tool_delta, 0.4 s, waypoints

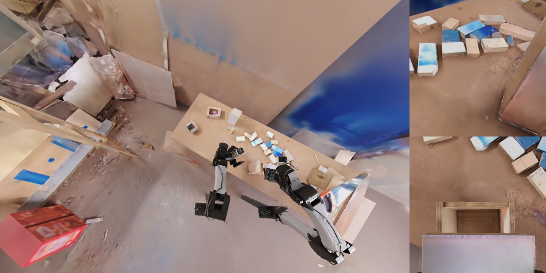R 401 784 43, 2 88 48, 99 4 -12, 77. L 259 905 149, 90 40 15, 24 -16 -96, 91. Camera 1058, 1 95 31, 100 -1 0

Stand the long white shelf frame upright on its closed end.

R500500500500500500459 L506497492503499499501
